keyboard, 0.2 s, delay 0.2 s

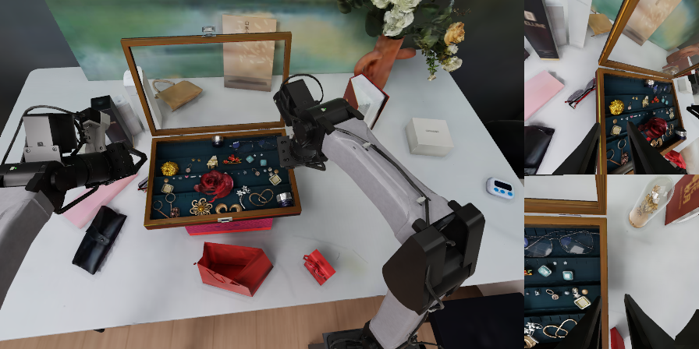R 101 579 398, 1 92 38, 99 -7 13, 33. L -266 547 362, 34 70 63, 88 -48 6, 37. Camera 758, 2 86 52, 100 -3 0

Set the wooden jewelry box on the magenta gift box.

R> d1 f4 s1 k1 l1 L> d1
